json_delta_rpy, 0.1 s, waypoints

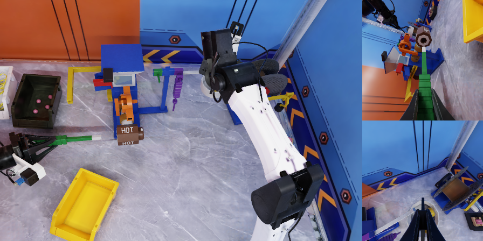R 521 -243 287, 74 -34 -57, -42 -91 -1, 12. L 359 234 123, 42 -90 -13, -35 -3 -93, 20. Camera 6 2 847, 50 -16 -85, -9 -99 14

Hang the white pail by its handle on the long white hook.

{"right": {"position": {"x": 13.5, "y": 3.9, "z": -2.4}, "rotation": {"roll": -0.2, "pitch": 0.0, "yaw": 6.5}, "grip": 0.00}, "left": {"position": {"x": 0.3, "y": 0.2, "z": -0.6}, "rotation": {"roll": 0.2, "pitch": 0.4, "yaw": 0.3}, "grip": 0.07}}
